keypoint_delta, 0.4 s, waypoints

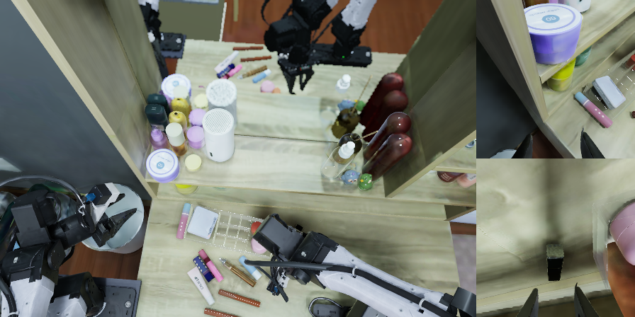R 149 842 147, 11 92 37, -88 -8 47, 31. L -245 755 210, 66 48 57, 65 0 -76, 41. Camera 896, 1 92 40, 100 -1 0

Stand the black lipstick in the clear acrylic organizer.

R489535508514502479508508487 L500500500497500503503501496
